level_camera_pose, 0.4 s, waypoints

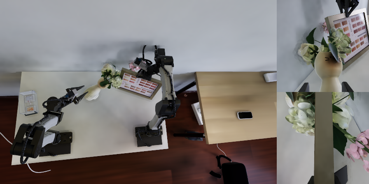R 181 932 361, -63 78 -4, 27 27 92, 19. L -140 974 259, 82 -2 57, 57 12 -81, 39. Camera 1158, 19 95 25, 98 -19 0
R545733340437578496527527592019 L465743315582498557557512419039

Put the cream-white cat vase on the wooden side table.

R545733340437578496527526593000 L465746315582502557557509418033
